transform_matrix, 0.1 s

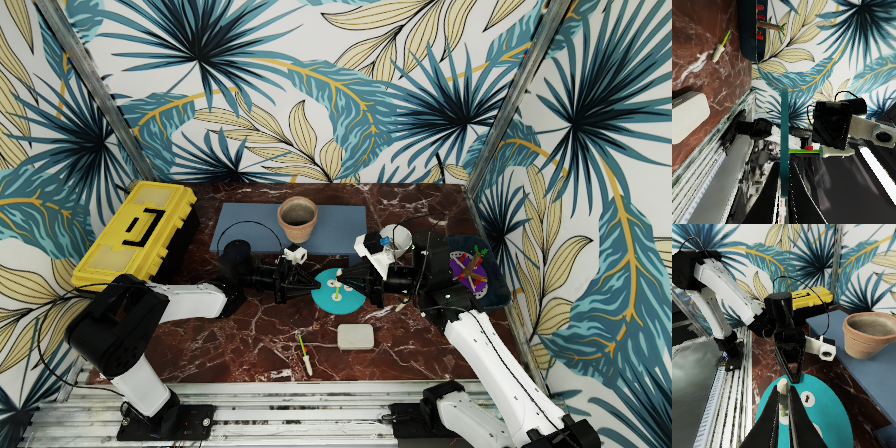R 224 -88 280, 20 95 -25, 95 -25 -19, 10. L 245 -27 197, -16 -99 -1, 19 -4 98, 6. Camera -115 -56 882, 62 -2 -78, -1 -100 2
right matrix: 0.240 0.949 0.204 0.224 0.195 -0.253 0.948 -0.088 0.951 -0.188 -0.246 0.280; gripper: 0.010
left matrix: 0.969 0.187 -0.160 0.245 -0.154 -0.044 -0.987 -0.027 -0.191 0.981 -0.014 0.197; gripper: 0.006

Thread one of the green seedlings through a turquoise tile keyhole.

right matrix: 0.238 0.951 0.199 0.224 0.200 -0.249 0.948 -0.088 0.950 -0.185 -0.250 0.268; gripper: 0.000
left matrix: 0.971 0.181 -0.159 0.245 -0.154 -0.041 -0.987 -0.026 -0.185 0.983 -0.012 0.198; gripper: 0.000
